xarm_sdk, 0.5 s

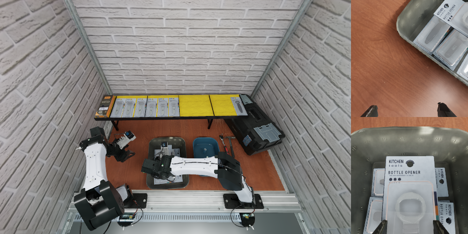R 199 109 105, 66 0 -75, 4 -100 3, 49. L 223 308 161, 37 -45 -81, -76 -65 1, 59. Camera -124 61 886, 63 -1 -78, 0 -100 1
right.set_servo_cartesian([199.4, 108.5, 104.5, 177.3, -41.6, 4.2])
right.set_gripper_position(479)
left.set_servo_cartesian([222.6, 308.3, 161.3, 179.1, -35.6, -49.3])
left.set_gripper_position(576)

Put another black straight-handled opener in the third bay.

right.set_servo_cartesian([220.6, 71.9, 168.3, 178.7, -41.8, 3.1])
right.set_gripper_position(448)
left.set_servo_cartesian([222.7, 308.2, 161.4, 179.2, -35.6, -49.3])
left.set_gripper_position(574)
